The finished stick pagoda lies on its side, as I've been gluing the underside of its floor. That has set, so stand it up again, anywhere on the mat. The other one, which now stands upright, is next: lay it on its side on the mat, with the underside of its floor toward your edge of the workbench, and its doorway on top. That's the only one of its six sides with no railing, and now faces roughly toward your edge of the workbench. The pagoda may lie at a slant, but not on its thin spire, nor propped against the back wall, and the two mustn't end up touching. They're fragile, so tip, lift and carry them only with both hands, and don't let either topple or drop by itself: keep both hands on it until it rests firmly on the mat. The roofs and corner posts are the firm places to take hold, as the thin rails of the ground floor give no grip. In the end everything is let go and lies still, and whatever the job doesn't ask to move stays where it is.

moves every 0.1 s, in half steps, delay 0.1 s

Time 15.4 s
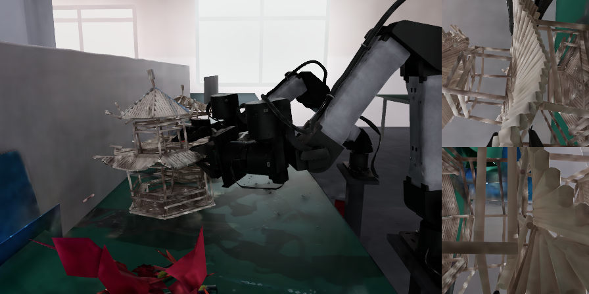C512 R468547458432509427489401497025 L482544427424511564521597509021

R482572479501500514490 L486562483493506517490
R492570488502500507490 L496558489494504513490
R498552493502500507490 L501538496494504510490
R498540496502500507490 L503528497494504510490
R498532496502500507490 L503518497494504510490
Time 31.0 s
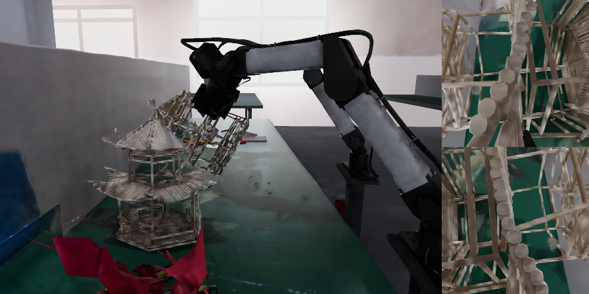C512 R490536557460570441409462517017 L487535509482558580591540491012

R490534475492496485490 L480516480503490484490
R496534480492498491490 L483518486505492491490
R500532482494498495490 L488520487505492494490
R505532483493498496490 L489518485504492495490
R507538483492498493490 L491522486504492495490
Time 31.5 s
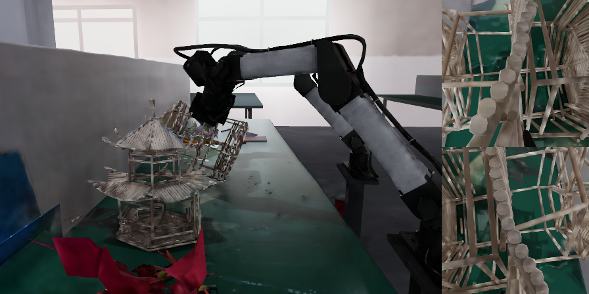C512 R488541556463571440408466517017 L486539508484559579593535493012

R506536484492496493490 L489518488502492494490
R506536484492496491490 L491518489502492494490
R506536484492496491490 L488516489501492496490
R506536484492496491490 L489518488500494494490
R506536484492496491490 L488516489500494494490
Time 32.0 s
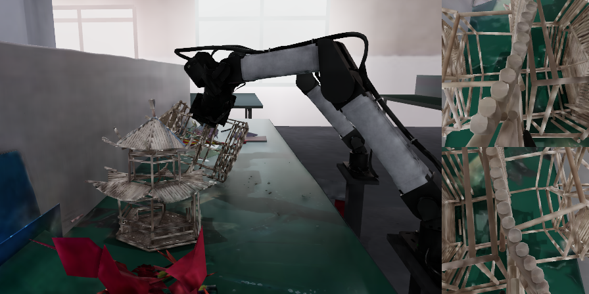C512 R488541555462571440408465517017 L486540508483558580593536493012

R506536484492496491490 L488516489501494496490
R505536486492496491490 L488516489501494496490
R506536484492496491490 L489516491501494496490
R506536484492496491490 L489516491501494496490
R506536484492496491490 L488516489500494494490
R506536484492496491490 L489516488500494494490
R506536484492496491490 L488516489501494496490
R506536484492496491490 L488516489501494496490
R509536487494498495490 L495518490501494498490
R512536489496498499490 L501520493500494503490
R516534490496498502490 L505520494499496504490
R518534495496498502490 L508520494499496507490
R520532496497498503490 L508520494498498509490
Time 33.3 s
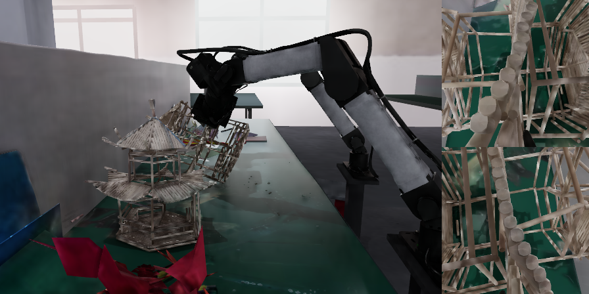C512 R489541555459569440410461517017 L487540508482557580592538494012

R518530497496498505490 L511520496498498511490
R520526499498498506490 L511520496498498511490
R518524500499498507490 L513520498497500513490
R514522499 L508516497496500510490
R510518501 L504514498498500509490
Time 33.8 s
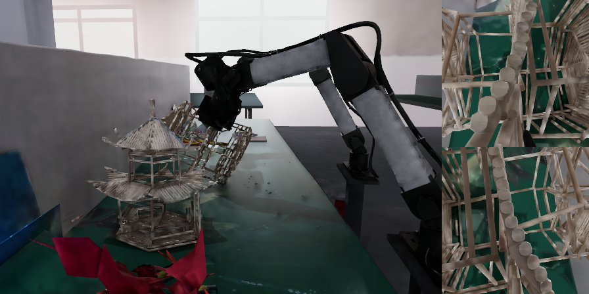C512 R492542555454566440412455517017 L490542508479556580590543494012

R507516498 L503512497498500506490
R507516498 L501512496
R507516498 L500512497
R507516498 L501512496
R507516498 L501512496
R507516498 L501512496
R506516500 L501512496
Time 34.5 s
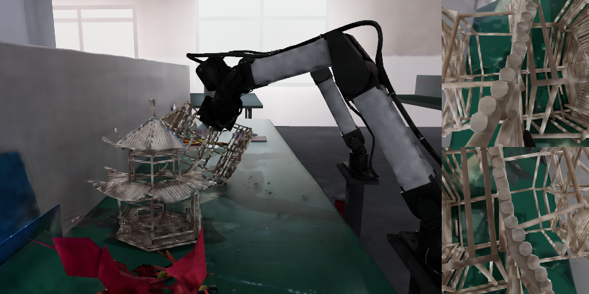C512 R492543556454566440413454518017 L490542508479556580590544494012

R506514500 L500512497
R504514498 L501512496
R504514498 L501512496
R504514498 L500512497
R504514498 L500512497
R504514498 L500512497
R504514498 L500512497
R504514498 L501512496
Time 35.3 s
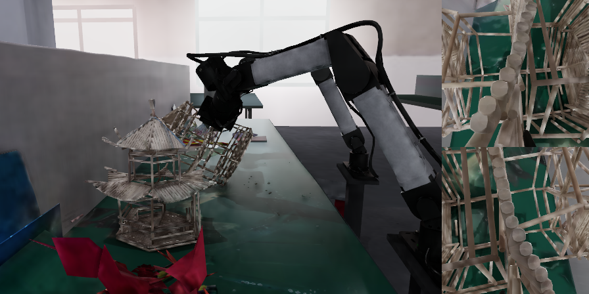C512 R492543556453565440413454518017 L490542508479556580590544493012

R504514498 L500512497
R504514498 L501512496
R504508498500498497540 L500506497499500504540
R503502500501500498540 L500502497500500503540
R501496498498500499540 L503500497499500502540
R501490498496500499528 L506494500500502500533
R501486496496500499519 L506492500500502500525
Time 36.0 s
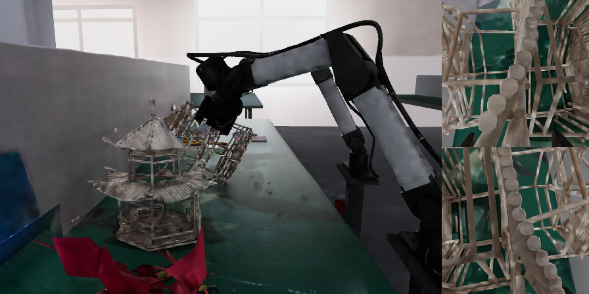C512 R492544556454566441413454516070 L489542508477556579589545494065

R500484497496500499505 L504488501502504501509
R508474507 L506476490
R512462516 L510468477
R516444530 L516458461
R518432540498500509500 L522442448505504504500
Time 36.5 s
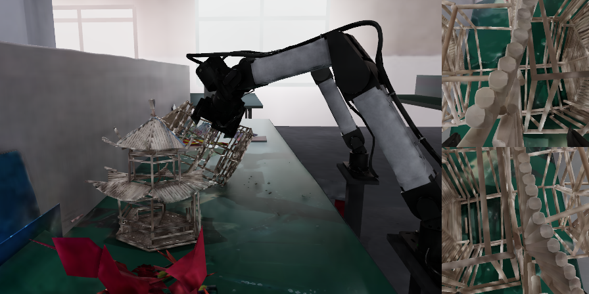C512 R495544556457568440411458516082 L490543507478558578590543494082

R520424550496502510500 L524428433506504505500
R523422547497500513500 L527416430509506508500
R520424538497498513500 L530422438509508508500
R518430531497498513500 L532436448508508507500
R509438524495498514500 L530450460506508505500
